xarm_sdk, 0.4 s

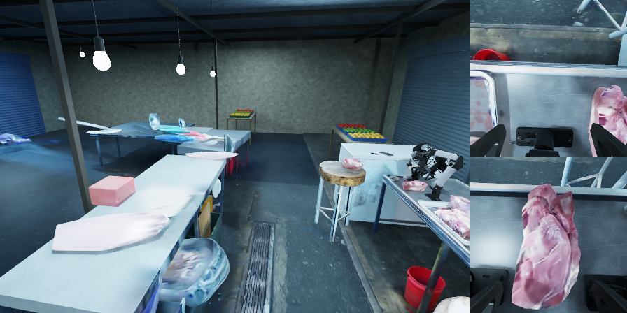R 33 -4 147, 62 2 -79, 4 -100 1, 91. L 202 178 231, 25 1 -97, 4 -100 0, 91. Camera 1486 2550 1082, 17 -94 -30, -98 -18 0
right.set_servo_cartesian([32.6, -3.7, 146.9, 179.5, -38.2, 2.5])
right.set_gripper_position(844)
left.set_servo_cartesian([201.6, 178.1, 230.8, 179.9, -14.6, 2.3])
left.set_gripper_position(840)

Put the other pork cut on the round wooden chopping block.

right.set_servo_cartesian([68.0, -1.4, 101.7, 180.2, -37.6, 5.0])
right.set_gripper_position(850)
left.set_servo_cartesian([201.7, 178.1, 230.9, 179.9, -14.6, 2.3])
left.set_gripper_position(850)
